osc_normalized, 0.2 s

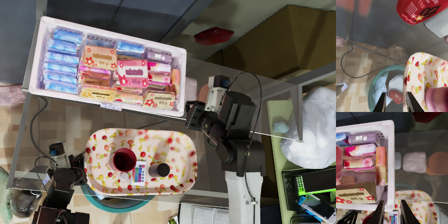R 503 -113 329, 58 13 -80, 4 -99 -13, 25. L 351 130 39, 75 -27 -61, 16 -82 55, 30. Camera 261 245 1071, 26 -35 -90, 10 -92 39

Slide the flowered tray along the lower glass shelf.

[-0.004, -0.001, -0.006, -0.005, 0.009, -0.002, 0.49, -0.003, 0.001, 0.000, 0.000, 0.000, 0.000, 0.36]
